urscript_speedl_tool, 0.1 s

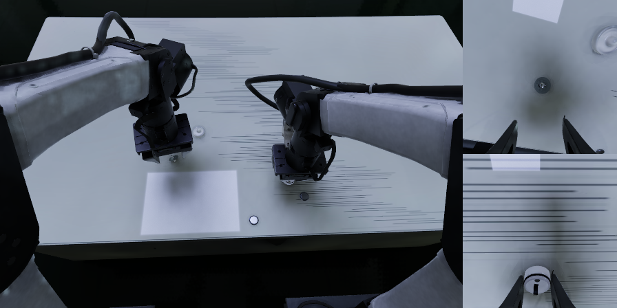R 144 544 233, 1 100 -2, 100 -1 4, 27. L -116 499 260, -1 100 -2, 96 1 27, 46. Camera 561, 2 88 47, 100 -3 0

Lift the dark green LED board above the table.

speedl(in_tool([0.000, 0.000, 0.000, 0.00, 0.00, 0.00]), a=5) # right
rq_move(201) # right
speedl(in_tool([-0.023, 0.024, 0.053, -0.01, 0.04, -0.24]), a=5) # left
rq_move(130) # left
